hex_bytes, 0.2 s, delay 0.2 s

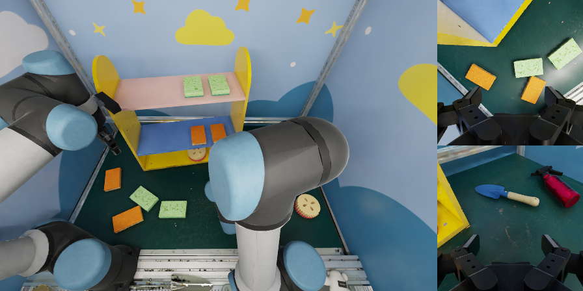R 140 712 424, 50 61 61, 78 0 -63, 85. L -368 472 381, 0 100 2, 77 1 -64, 85. Camera 800, 1 78 63, 100 -2 0

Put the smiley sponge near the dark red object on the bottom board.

901A799245E57CE9B0000800800800800800800004
